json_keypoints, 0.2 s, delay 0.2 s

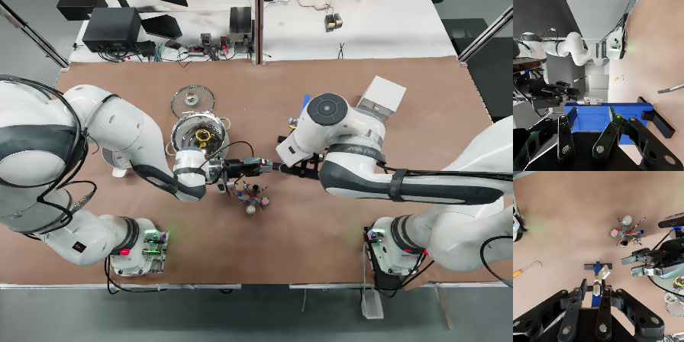R 233 -118 272, 12 -3 -99, 20 98 -1, 30. L 239 -26 205, 7 -100 -1, -1 1 -100, 68. Camera -51 22 935, 35 1 -94, 0 -100 -1
{"right": {"points": [218.2, -114.1, 391.2, 227.9, -142.4, 272.3, 237.9, -93.3, 272.0]}, "left": {"points": [230.7, 93.7, 206.5, 238.2, -25.7, 161.6, 238.8, -26.4, 249.3]}}

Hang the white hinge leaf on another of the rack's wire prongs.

{"right": {"points": [229.8, -112.4, 383.5, 240.3, -140.7, 264.7, 250.9, -92.0, 264.5]}, "left": {"points": [230.7, 93.7, 206.6, 238.3, -25.7, 161.4, 238.7, -26.5, 249.5]}}
